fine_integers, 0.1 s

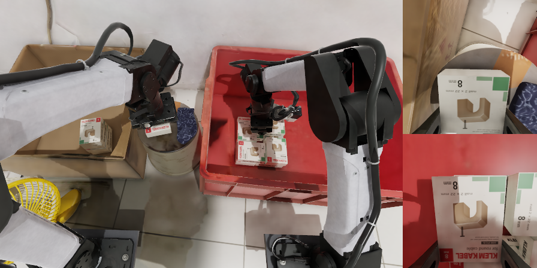R 402 -194 68, 3 -26 -96, -100 7 -5, 65. L 329 134 217, 23 6 -97, 26 -97 0, 65. Camera 46 6 730, 43 1 -90, 3 -100 0
40227,-19408,6814,20193,-21698,3205,6523,32912,13403,21718,-30656,-4001,-3719,6518

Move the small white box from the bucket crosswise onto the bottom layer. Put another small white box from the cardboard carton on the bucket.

39419,-19351,6305,20263,-21506,2820,5364,32629,13529,21028,-30634,-4016,-3571,5350
